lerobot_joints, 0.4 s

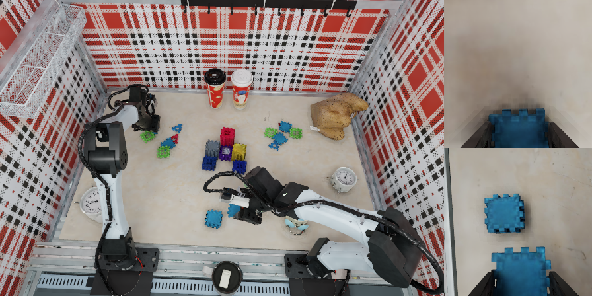R joints 50 71 38 -26 -17 -27, 149 -47 85, 9 57 -82, 99 -14 1, 49. L joints 3 131 98 -32 4 9, 532 315 14, 42 -6 -90, -12 -99 1, 49. Camera -169 -8 942, 54 2 -84, 4 -100 0
{"right_j1.pos": 50.4, "right_j2.pos": 70.6, "right_j3.pos": 37.9, "right_j4.pos": -26.2, "right_j5.pos": -16.5, "right_j6.pos": -26.6, "right_grip.pos": 53, "left_j1.pos": 2.9, "left_j2.pos": 130.6, "left_j3.pos": 97.7, "left_j4.pos": -32.0, "left_j5.pos": 4.3, "left_j6.pos": 8.8, "left_grip.pos": 53}

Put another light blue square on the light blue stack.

{"right_j1.pos": 59.3, "right_j2.pos": 72.9, "right_j3.pos": 36.8, "right_j4.pos": -22.6, "right_j5.pos": -12.5, "right_j6.pos": -19.7, "right_grip.pos": 40, "left_j1.pos": 2.2, "left_j2.pos": 131.9, "left_j3.pos": 102.0, "left_j4.pos": -35.4, "left_j5.pos": 4.0, "left_j6.pos": 8.2, "left_grip.pos": 40}
